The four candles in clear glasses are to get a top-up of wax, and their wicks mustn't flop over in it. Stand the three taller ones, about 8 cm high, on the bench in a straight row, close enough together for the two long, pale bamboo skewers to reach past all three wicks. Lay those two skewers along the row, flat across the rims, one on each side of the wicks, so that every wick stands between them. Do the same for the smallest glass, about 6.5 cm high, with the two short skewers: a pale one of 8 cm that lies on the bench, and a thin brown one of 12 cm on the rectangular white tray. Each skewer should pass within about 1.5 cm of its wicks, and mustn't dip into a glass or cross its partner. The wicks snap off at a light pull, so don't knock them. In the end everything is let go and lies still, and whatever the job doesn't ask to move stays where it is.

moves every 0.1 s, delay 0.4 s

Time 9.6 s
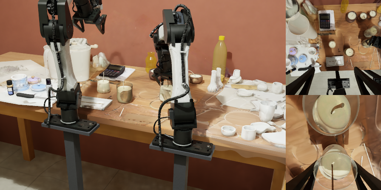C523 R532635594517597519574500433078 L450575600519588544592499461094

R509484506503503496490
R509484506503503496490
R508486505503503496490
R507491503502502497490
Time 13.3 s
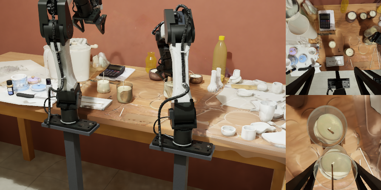C523 R536633598522595522569500428078 L450575600519588544592499461094

R500512499497498500490
R499510500
R499508500
R499505499
R499503499
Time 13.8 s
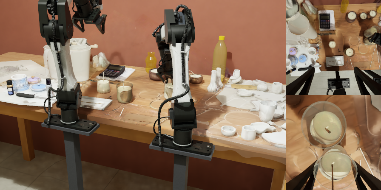C523 R537635597522595521569500428078 L450575600519588544592499461094

R499503499
R499503499
R499503499
R499503499
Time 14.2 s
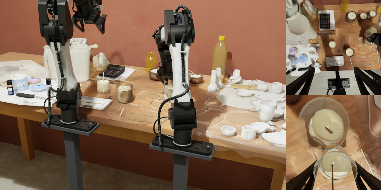C523 R537636597523595521570499429078 L450575600519588544592499461094

R499503499
R499502499
R499502499
R499502499
R499502498499500501518
R500502498499500501518
R499502498499500500514
R500498499
R500496499
R501496499
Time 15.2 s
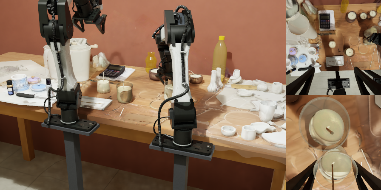C523 R537637597522595520570499429087 L450575600519588544592499461094

R501490499
R501483499
R501475499500500500500
R501466499
R492456497500497500500
R483449494500494500500
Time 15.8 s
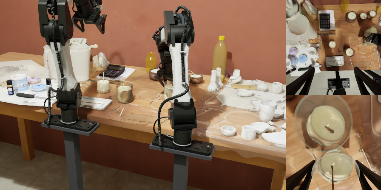C523 R536638597522596519570498429093 L450575600519588544592499461094

R470456491500490500500
R458464489500486500500
R450473488500484500500
R464480490500488500500
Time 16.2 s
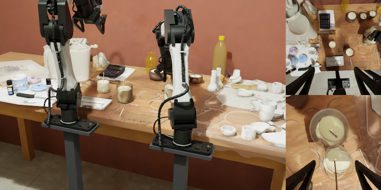C523 R536629599522596520571499429093 L450575600519588544592499461094

R467480492501488500500
R465480493501487500500
R456479493502485501500
R463481494502488501500
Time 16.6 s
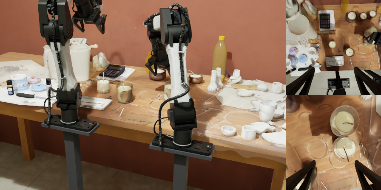C523 R523623598519596522580498440093 L450575600519588544592499461094

R464486493501488501500
R464489493500487500500
R456490494500485500500
R463493494500487500500
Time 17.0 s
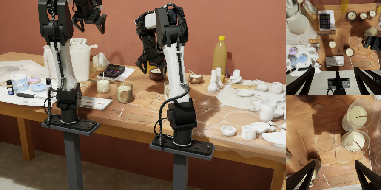C523 R512620597516595525587499451093 L450575600519588544592499461094

R466501494499488500500
R471506494498489499500
R470507495498489499500
R469505496499490500500
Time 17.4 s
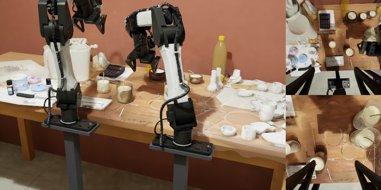C523 R500616596511595530593501462093 L450575600519588544592499461094

R473502497499491500500
R481500499500494500500
R484500499500495500500
R485502497499495500500
